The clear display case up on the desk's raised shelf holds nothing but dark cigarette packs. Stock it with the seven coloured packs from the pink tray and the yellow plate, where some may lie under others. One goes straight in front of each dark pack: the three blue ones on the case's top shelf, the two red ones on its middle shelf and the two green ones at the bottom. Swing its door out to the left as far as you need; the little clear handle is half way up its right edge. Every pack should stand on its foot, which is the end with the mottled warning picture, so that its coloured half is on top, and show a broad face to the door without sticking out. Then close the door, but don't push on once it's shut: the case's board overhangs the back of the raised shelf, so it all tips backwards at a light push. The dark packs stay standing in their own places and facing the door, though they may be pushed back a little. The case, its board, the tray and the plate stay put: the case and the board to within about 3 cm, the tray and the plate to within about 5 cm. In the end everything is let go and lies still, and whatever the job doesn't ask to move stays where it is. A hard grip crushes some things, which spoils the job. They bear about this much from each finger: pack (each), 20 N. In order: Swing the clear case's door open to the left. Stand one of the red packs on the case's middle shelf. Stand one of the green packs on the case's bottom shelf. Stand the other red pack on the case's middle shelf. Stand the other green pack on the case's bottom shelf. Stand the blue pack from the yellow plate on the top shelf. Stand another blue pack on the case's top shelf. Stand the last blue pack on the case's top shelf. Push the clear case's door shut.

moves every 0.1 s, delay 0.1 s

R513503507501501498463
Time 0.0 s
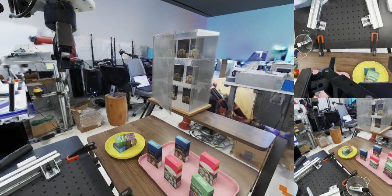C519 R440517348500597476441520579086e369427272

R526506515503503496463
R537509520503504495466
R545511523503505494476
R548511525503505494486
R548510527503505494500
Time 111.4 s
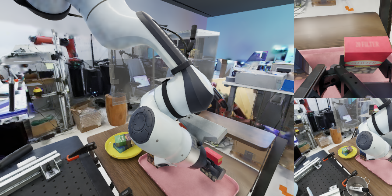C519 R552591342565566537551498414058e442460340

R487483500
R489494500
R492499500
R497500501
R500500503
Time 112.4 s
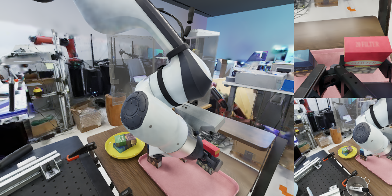C519 R548585342564566539551500414058e439453336

R503500500
R502500500
R502500499
R502500499
R498484517499499500500
R494467534498497500500
R487454551497496500500
R481446560496496500500
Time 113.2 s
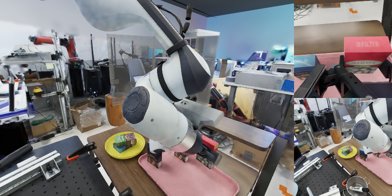C519 R548581347564566540554499416058e437451336

R476446564496497500500
R474450563495497500500
R472455561494497500500
R472458559494497500500
R472460559494498500500
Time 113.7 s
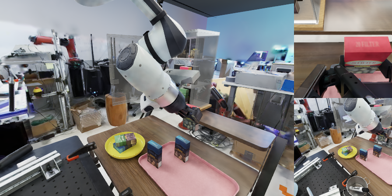C519 R540561372562567541559494419058e425442334

R472460559494498499500
R471460559495499499500
R469460559496500499500
R472466552
R475472545500502501500
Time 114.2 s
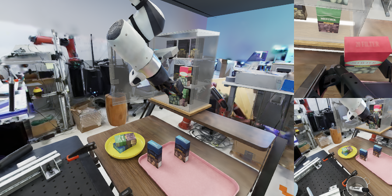C519 R529545395562568540563488423058e417439334

R479477539501503501500
R485484527501503502500
R486485529503502502500
R486484533504502503500
R486483535505501503500
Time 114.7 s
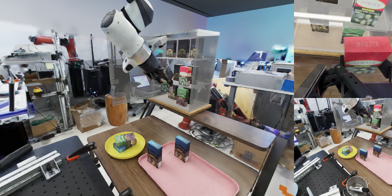C519 R522536410561567542564489424058e415438335

R489485530505502502500
R495490527505502502500
R500496524504502502500
R502501523503502503500
R504504520503503503500
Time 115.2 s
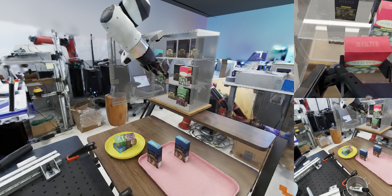C519 R519529421560564548566495425058e416438334

R505506517502503502500
R504509514501503502500
R502512514500503502500
R501513514500503502500
R502513513500503502500
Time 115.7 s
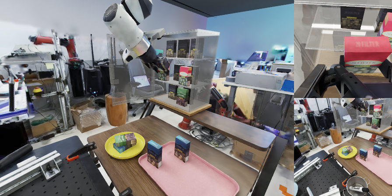C519 R520527426559563551566498425058e419440335

R502513513500503503500
R501513510500503503500
R501513507499503503500
R501514504499503502500
R500514503498503502500
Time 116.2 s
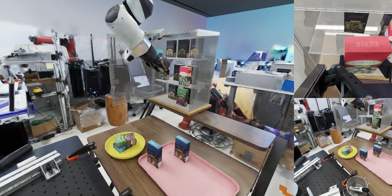C519 R521526429559562552566500425058e420441336

R499515503498503502500
R499514503498503502500
R499513503499502502500
R499510503
R499505501
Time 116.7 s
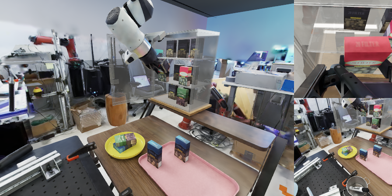C519 R521529429559563550565500424058e421442337

hold
R500497499
R499496499
R499497499
R499498499
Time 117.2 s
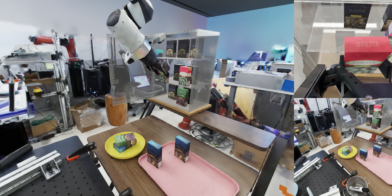C519 R521530430559564550565500424058e421444338

R498498499
R498498499
R498498499
R498498499
R498498499
R498499499
R498500499
R498501498
R498502498
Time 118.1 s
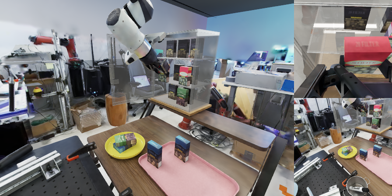C519 R521530430559564550565500424058e421443338

R498502498
hold
hold
hold
hold
hold
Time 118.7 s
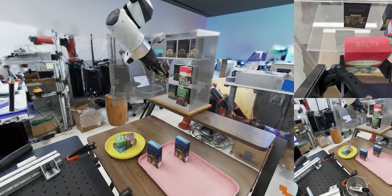C519 R520530429559564550565500424058e422443338

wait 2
R510499508
R519499515
R527498521
R535500523
R532504517
R531508517498503500500
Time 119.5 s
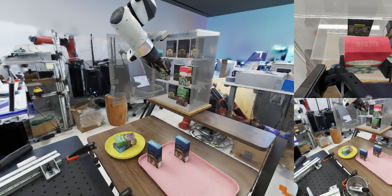C519 R524527434558563552566501425058e426445338

R528510516498503500500
R526509517
R524509515
R523509512
R522508509
